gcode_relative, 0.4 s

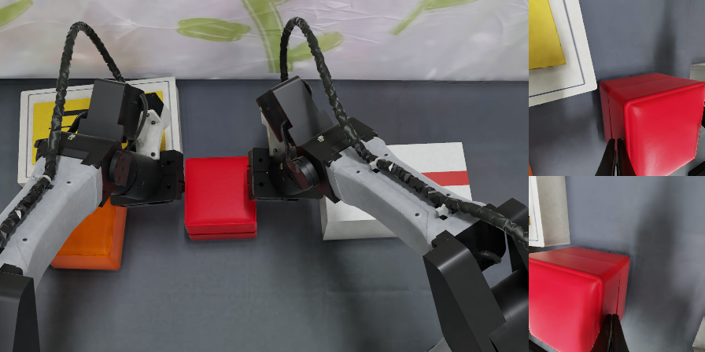R 290 -17 80, 20 38 -90, 8 -92 -38, 2. L 292 101 82, 20 -40 -89, -10 -92 39, 4. Camera -61 -6 954, 39 -2 -92, -4 -100 0

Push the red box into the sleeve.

T1 G91 G1 X0.9 Y-40.3 Z18.1 A-1.5 B2.8 C-11.7 S13.5
T2 G91 G1 X-1.6 Y0.8 Z14.8 A0.8 B-4.5 C-13.2 S14.9
